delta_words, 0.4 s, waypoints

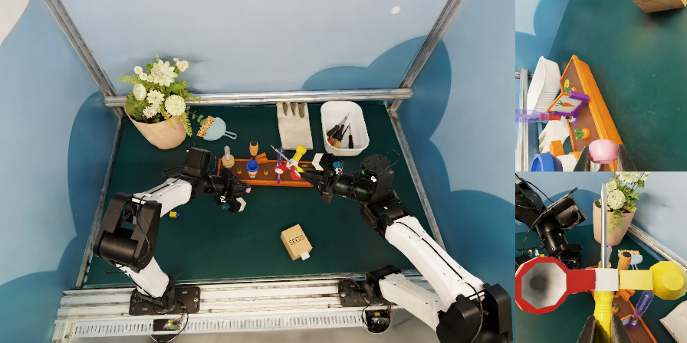R 131 669 377, -85 24 47, 45 -13 88, 15. L -35 830 406, 86 49 13, -36 77 -52, 19. Camera 935, 1 87 49, 100 -1 0

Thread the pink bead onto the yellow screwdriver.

R right 23 down 140 near 29 tipnear 27 ccw 14 tipright 14 close 15 L right 40 up 2 near 10 tipaway 3 cw 4 tipright 5 close 19
